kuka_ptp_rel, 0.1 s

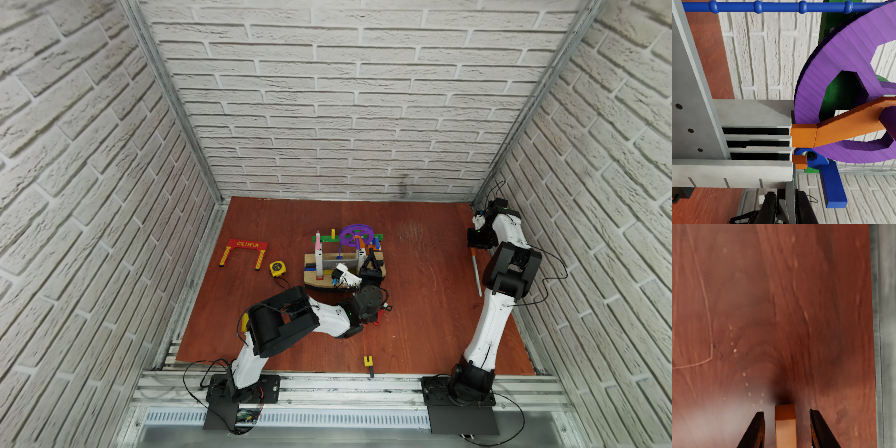R joints -22 142 124 -60 -1 -13, 496 -502 26, 20 -7 -98, -16 -99 4, 30. L joints -64 116 56 60 -56 -90, 337 -63 178, 99 -13 0, 1 1 100, 13. Camera -107 56 915, 62 -1 -79, 1 -100 2

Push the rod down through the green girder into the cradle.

R: PTP_REL {A1 0.05, A2 0.01, A3 0.14, A4 -0.09, A5 0.01, A6 0.05}
R: GRIP(29.8)
L: GRIP(0.0)
